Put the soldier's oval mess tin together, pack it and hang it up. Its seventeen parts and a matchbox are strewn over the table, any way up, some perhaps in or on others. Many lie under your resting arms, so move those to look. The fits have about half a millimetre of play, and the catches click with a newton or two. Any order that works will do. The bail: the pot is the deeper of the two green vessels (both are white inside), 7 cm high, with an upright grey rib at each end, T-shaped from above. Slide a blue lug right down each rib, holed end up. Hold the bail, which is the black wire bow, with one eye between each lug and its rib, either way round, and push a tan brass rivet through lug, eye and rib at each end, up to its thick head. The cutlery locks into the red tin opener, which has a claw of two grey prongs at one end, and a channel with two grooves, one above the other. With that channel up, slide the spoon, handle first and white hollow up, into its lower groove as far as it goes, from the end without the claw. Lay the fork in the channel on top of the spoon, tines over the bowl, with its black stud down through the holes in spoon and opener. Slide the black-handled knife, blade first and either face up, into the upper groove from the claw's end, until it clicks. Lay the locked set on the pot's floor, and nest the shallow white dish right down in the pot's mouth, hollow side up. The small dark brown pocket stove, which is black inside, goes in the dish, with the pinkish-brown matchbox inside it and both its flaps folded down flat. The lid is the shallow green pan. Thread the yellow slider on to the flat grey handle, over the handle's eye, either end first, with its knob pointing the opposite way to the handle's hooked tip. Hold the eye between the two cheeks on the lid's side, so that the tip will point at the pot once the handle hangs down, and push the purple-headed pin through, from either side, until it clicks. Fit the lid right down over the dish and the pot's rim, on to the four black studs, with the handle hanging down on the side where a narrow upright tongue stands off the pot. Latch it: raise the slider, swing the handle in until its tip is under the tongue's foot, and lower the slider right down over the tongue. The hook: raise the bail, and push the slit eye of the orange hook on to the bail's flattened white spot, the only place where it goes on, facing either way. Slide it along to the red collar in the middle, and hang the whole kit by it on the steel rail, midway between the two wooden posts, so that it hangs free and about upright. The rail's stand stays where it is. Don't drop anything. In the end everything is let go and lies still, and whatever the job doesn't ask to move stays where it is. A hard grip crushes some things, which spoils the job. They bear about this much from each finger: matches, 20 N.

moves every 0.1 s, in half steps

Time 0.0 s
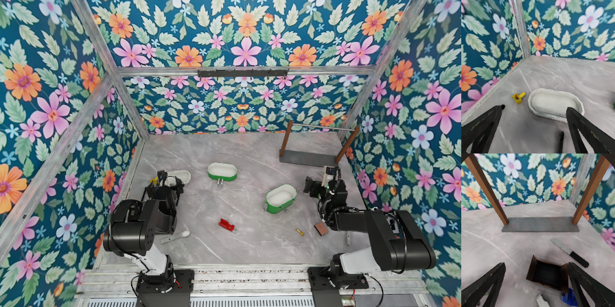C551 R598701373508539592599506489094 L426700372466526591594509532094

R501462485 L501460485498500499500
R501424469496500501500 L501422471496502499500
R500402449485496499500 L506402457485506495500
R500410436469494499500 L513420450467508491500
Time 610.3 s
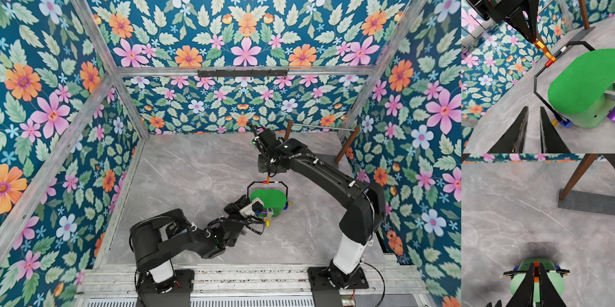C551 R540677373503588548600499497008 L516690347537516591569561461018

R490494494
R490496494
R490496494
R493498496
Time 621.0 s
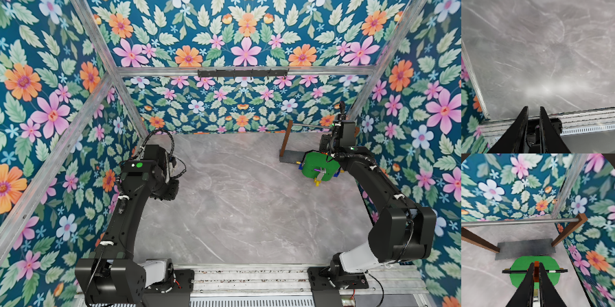C551 R605662395528557577595491472008 L444675340504597525599500484018

R458456557522472513494
R460454557522472513493
R461452561522472513493
R460452557522472513493
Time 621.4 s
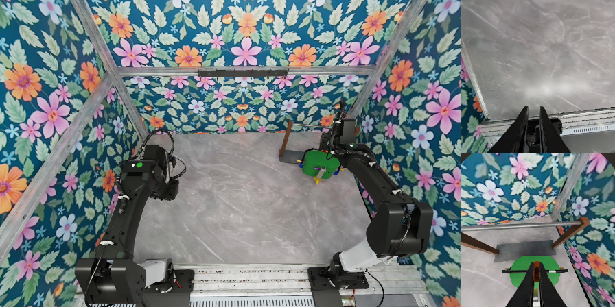C551 R606662398528557577596491472008 L444675340504597525599500484018

R459454553522472513493
R459456553522472513493
R458458549522474513494
R455458545521474511493
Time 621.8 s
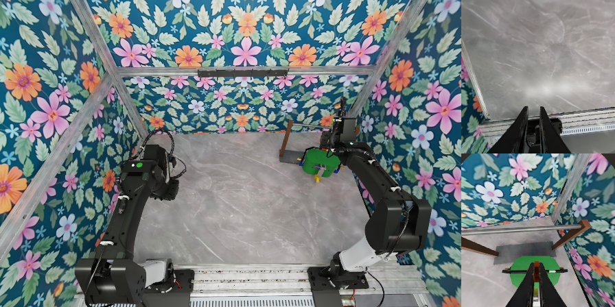C551 R607662399528557577596491472008 L444675340504597525599500484018

R455456543521472511493
R454454541522472513494
R454454541522474513493
R454454541522474513494
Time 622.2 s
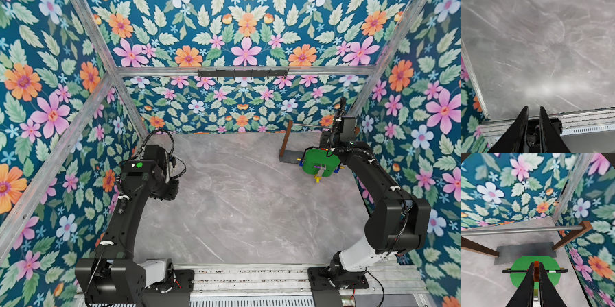C551 R606661400527557578596491473008 L444675340504597525599500484018

R458458539521474511494
R460464532519476512494
R465472527517480510494
R472476521514484509494
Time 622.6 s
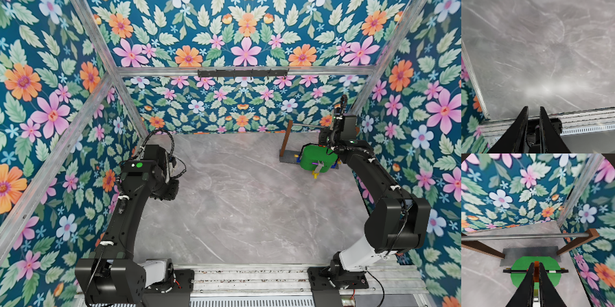C551 R604659403521555581598495479008 L444675340504597525599500484018

R477478518512488507494
R485480516512492506494
R491478514511496504494
R495478514513498501494
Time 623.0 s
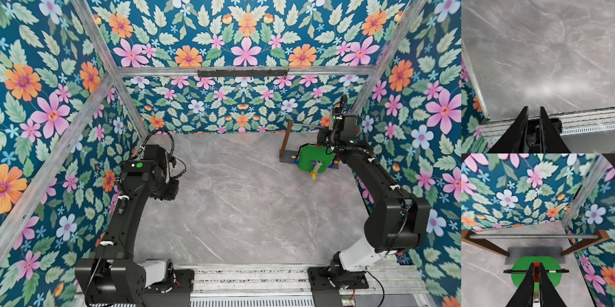C551 R602659403516555582598497483008 L444675340504597525599500484018

R499476513513500501494
R499476513513500501494
R501476512513500501494
R501478512513500501494
R501476512513500501494
R501476512512500499494
R501476512512500499494
R501476512512500499494
R501476512512500499494
R501476512512500499494
R501478512512500499494
R501476514512500499494
R502476516512500499494
R501474522512500499494
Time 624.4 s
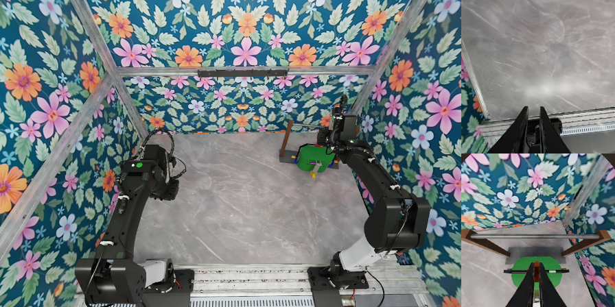C551 R601659403515555582599498483008 L444675340504597525599500484018

R502472526512500499494
R501470533512500499494
R502470536512500499494
R503474538510500500494
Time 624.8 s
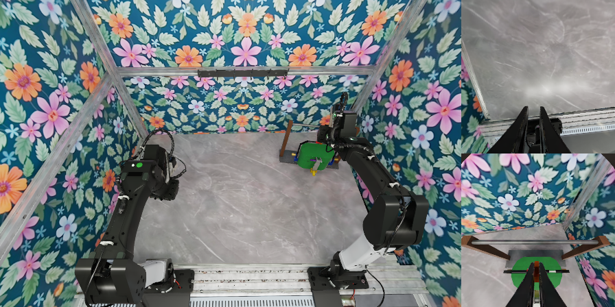C551 R602658406516554583599498483008 L444675340504597525599500484018

R505476538508500500494
R505478538508500500494
R502478536506500501494
R502482534
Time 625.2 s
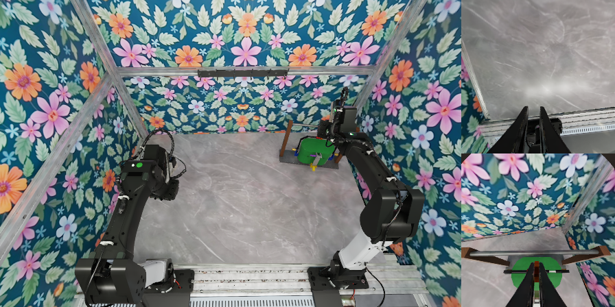C551 R603655411516552584598498482008 L444675340504597525599500484018

R502484534
R501488533
R501490533
R501490533
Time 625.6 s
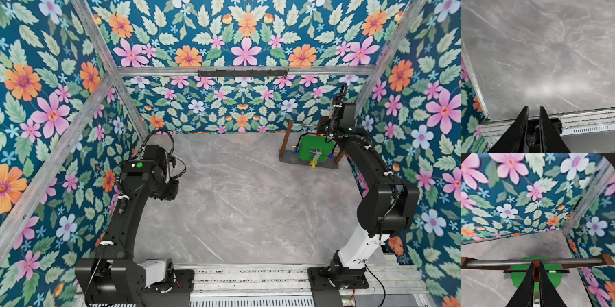C551 R603654415516552584598498482008 L444675340504597525599500484018

R501490533
R501488529506498499494
R500488527506498499494
R499488521506498499494
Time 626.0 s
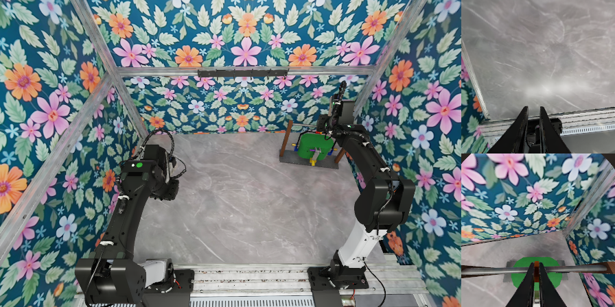C551 R604655418516553583598498482008 L444675340504597525599500484018

R500486518506498501494
R499490515506498501494
R499492513506498501494
R498494511506498501494
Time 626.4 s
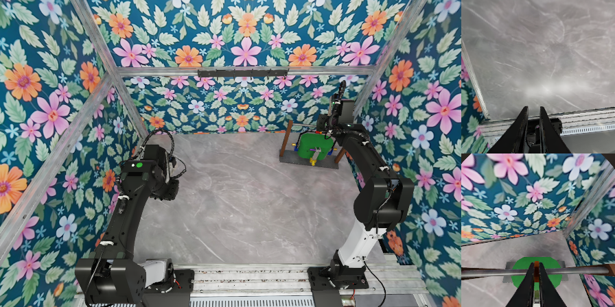C551 R604655419516553583598498482008 L444675340504597525599500484018

R496498511508498500494
R496502511508498500494
R494506512506498501494
R494506510508498500494
R494510510508498500494
R494510510506498501494
R496508507506498501494
R496504507508498500494
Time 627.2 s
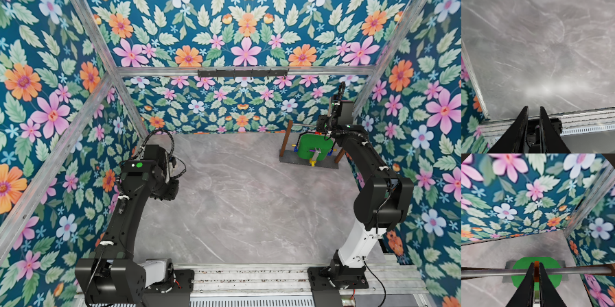C551 R604657419516553583598498482008 L444675340504597525599500484018

R494506508508498500494
R496508507508498500494
R496504507508498500494
R496502507510498500494
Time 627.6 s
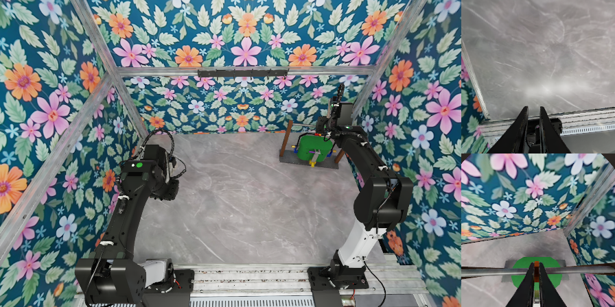C551 R604659419516554583598498482008 L444675340504597525599500484018

R494500508510498500494
R495500505510498500494
R495500505510498500494
R495502503508498500494
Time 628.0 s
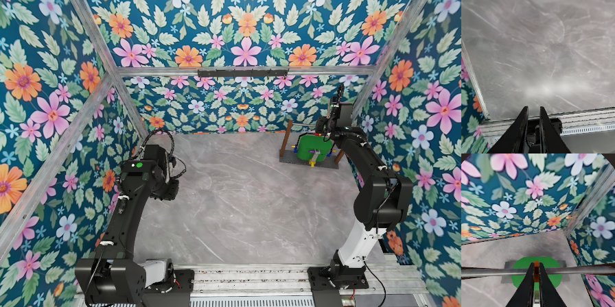C551 R604659419516553583598498482008 L444675340504597525599500484018

R494504501508498500494
R494506499506498501494
R494508499506498501494
R493510497
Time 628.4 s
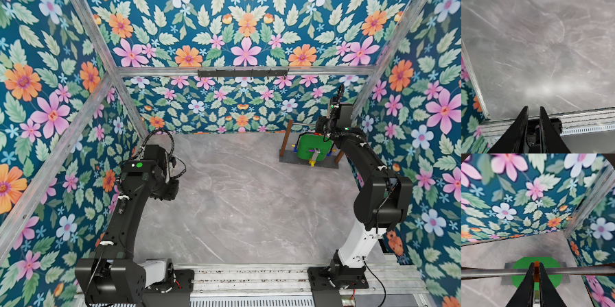C551 R604659420516552584598498482008 L444675340504597525599500484018

R493512496
R492514494
R492516494
R494518493
